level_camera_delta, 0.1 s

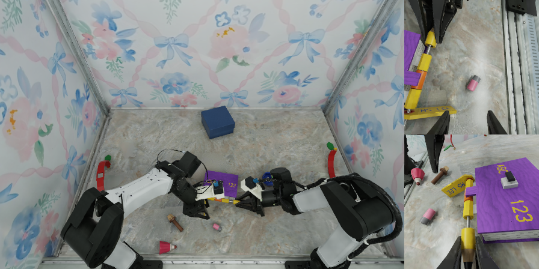R 135 847 343, -91 41 3, 14 25 96, 16. L 14 792 292, 58 78 -23, -1 -28 -96, 44. Camera 881, 0 78 62, 100 0 0

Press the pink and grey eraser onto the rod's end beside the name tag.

R500500500500500500494 L499512493511521501499
